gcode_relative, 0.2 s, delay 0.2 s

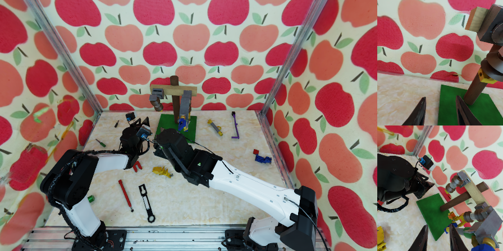R 297 48 330, 82 46 -33, 56 -56 61, 29. L 495 182 188, 100 -2 -5, -1 -98 20, 40. Camera -59 -56 798, 65 0 -76, 0 -100 0

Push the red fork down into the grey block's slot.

T1 G91 G1 X0.0 Y0.0 Z0.0 A0.0 B0.0 C0.0 S28.4
T2 G91 G1 X7.8 Y6.4 Z-21.7 A-0.3 B8.2 C0.5 S39.5
